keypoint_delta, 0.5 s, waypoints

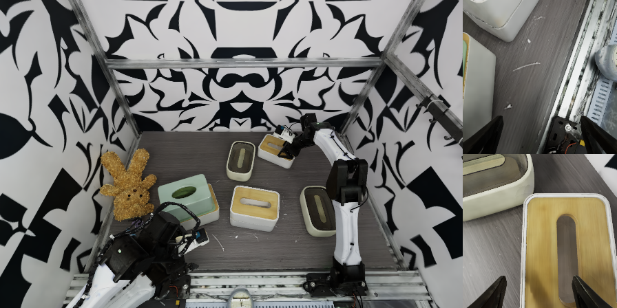R 249 793 667, -50 82 27, 48 0 88, 72. L -124 741 195, 49 85 20, 35 2 -94, 90. Camera 886, 1 78 63, 100 -1 0

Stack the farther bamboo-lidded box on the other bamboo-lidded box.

R469554517499500495502500503 L500500500502500496499500504
